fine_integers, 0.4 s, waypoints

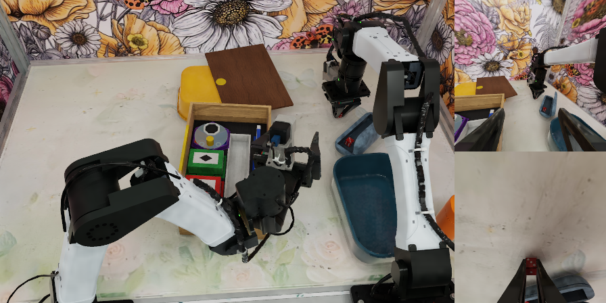R 491 -292 13, -1 0 -100, 18 -98 0, 15. L 259 -112 211, 91 -40 8, -41 -90 17, 77. Camera -240 47 813, 61 -4 -79, -6 -100 0
49113,-29193,1321,31278,2777,-158,1479,25884,-11240,21122,18669,-2255,19519,7696

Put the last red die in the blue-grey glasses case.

45666,-30922,5502,30044,7168,-1583,0,25892,-11268,21146,18662,-2252,19522,7756
